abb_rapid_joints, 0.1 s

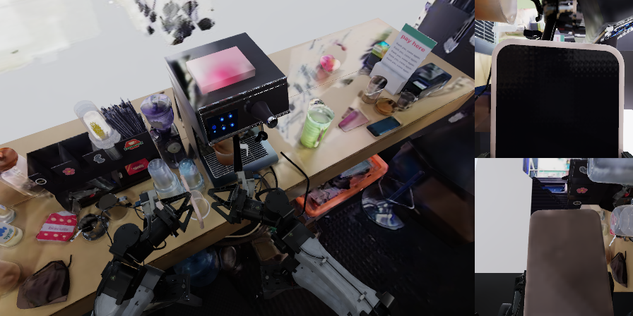R joints 35 40 29 10 -34 89, 179 7 310, 37 93 0, 1 -1 -100, 92. L joints -24 17 29 -15 21 -88, 183 80 298, 70 -71 -6, 3 -6 100, 79. Camera -105 -42 959, 54 -4 -84, -9 -100 -1
T_ROB_R: MoveAbsJ [34.9,39.7,29.4,9.9,-33.8,89.0], vmax, fine, tool0;
T_ROB_R: g_MoveTo 92.2;
T_ROB_L: MoveAbsJ [-24.4,17.4,28.7,-14.8,20.5,-87.9], vmax, fine, tool0;
T_ROB_L: g_MoveTo 79.5;

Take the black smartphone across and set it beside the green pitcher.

T_ROB_R: MoveAbsJ [35.1,39.9,29.3,10.2,-35.0,90.1], vmax, fine, tool0;
T_ROB_L: MoveAbsJ [-24.2,16.4,28.9,-13.3,19.4,-90.5], vmax, fine, tool0;
T_ROB_L: g_MoveTo 38.7;
